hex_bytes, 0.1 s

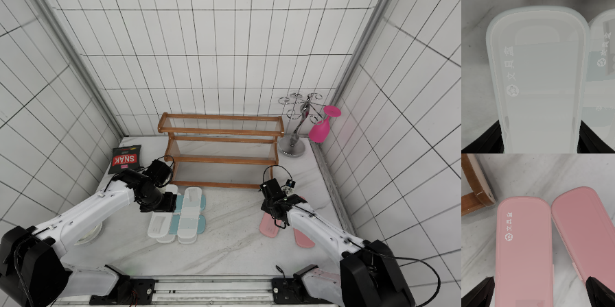R 208 730 325, 28 87 42, 88 -5 -48, 92. L -256 687 310, 2 99 14, 100 -2 -2, 72. Camera 791, 0 76 65, 100 0 0

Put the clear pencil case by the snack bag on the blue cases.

7FC7FC80180780C80300080180281E7F480F802A6B
